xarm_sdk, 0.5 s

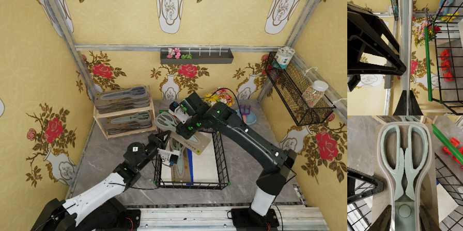R 294 22 283, 36 41 -84, 75 -66 0, 38. L 283 77 267, 75 -66 1, 0 -1 -100, 3. Camera -127 57 884, 64 0 -77, -1 -100 0
right.set_servo_cartesian([294.0, 21.7, 283.0, 179.9, -33.2, 48.5])
right.set_gripper_position(356)
left.set_servo_cartesian([283.1, 77.0, 266.7, -89.5, -0.2, -131.2])
left.set_gripper_position(27)

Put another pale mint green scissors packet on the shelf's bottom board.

right.set_servo_cartesian([293.9, 19.3, 274.4, 179.9, -31.1, 48.4])
right.set_gripper_position(0)
left.set_servo_cartesian([283.2, 74.2, 257.0, -91.3, 0.0, -131.6])
left.set_gripper_position(0)
